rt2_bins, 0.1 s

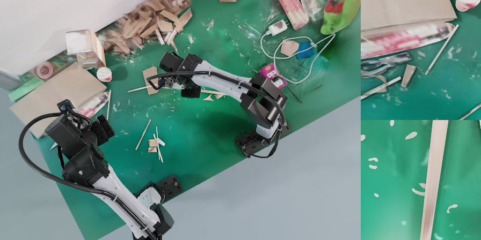R 275 -76 53, -6 -4 -100, 85 -53 -3, 34. L 276 273 301, 46 1 -89, 0 -100 -1, 92. Camera 87 71 1225, 9 -5 -99, -48 -88 0

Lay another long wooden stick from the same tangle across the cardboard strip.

0 127 126 127 128 128 127 159 128 128 128 128 128 128 0
